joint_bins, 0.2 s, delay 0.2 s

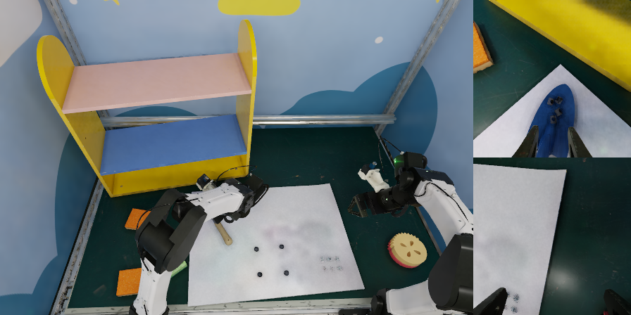R joints -13 83 63 -57 -18 -25, 293 -323 118, 27 25 -93, 26 -95 -18, 91. L joints -42 114 75 -50 -45 -88, 353 158 56, 48 52 -71, 74 -67 1, 31. Camera -123 97 875, 64 -3 -77, -3 -100 2

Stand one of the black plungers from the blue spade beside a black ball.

128 128 128 128 128 128 255 128 128 128 128 128 128 86
